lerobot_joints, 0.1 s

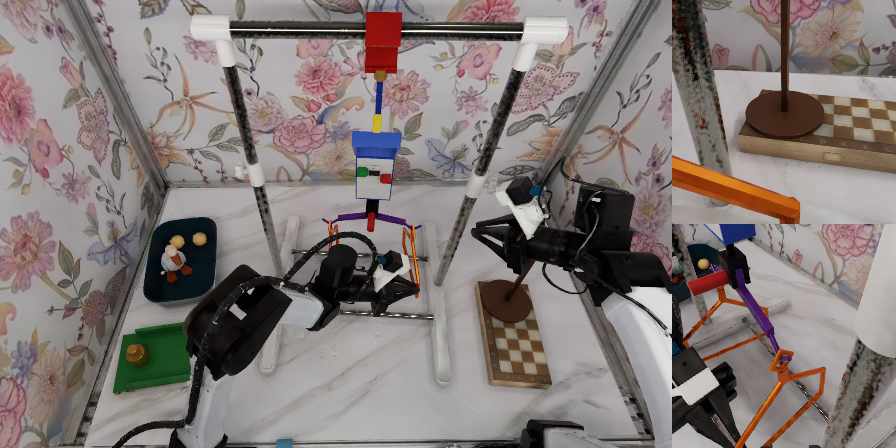R joints -3 66 68 -38 -47 -28, 312 -199 327, 59 71 -39, 77 -64 -1, 17. L joints -39 118 57 47 45 8, 312 -106 131, 8 -98 -17, -100 -8 2, 7. Camera -129 59 887, 64 0 -77, -1 -100 0
{"right_j1.pos": -3.0, "right_j2.pos": 66.3, "right_j3.pos": 68.2, "right_j4.pos": -38.4, "right_j5.pos": -47.5, "right_j6.pos": -27.7, "right_grip.pos": 17, "left_j1.pos": -39.2, "left_j2.pos": 118.1, "left_j3.pos": 57.1, "left_j4.pos": 47.2, "left_j5.pos": 45.5, "left_j6.pos": 7.8, "left_grip.pos": 7}

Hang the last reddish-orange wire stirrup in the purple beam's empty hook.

{"right_j1.pos": -3.0, "right_j2.pos": 66.3, "right_j3.pos": 68.2, "right_j4.pos": -38.4, "right_j5.pos": -47.5, "right_j6.pos": -27.7, "right_grip.pos": 17, "left_j1.pos": -38.8, "left_j2.pos": 114.1, "left_j3.pos": 56.2, "left_j4.pos": 38.9, "left_j5.pos": 43.1, "left_j6.pos": 11.2, "left_grip.pos": 0}
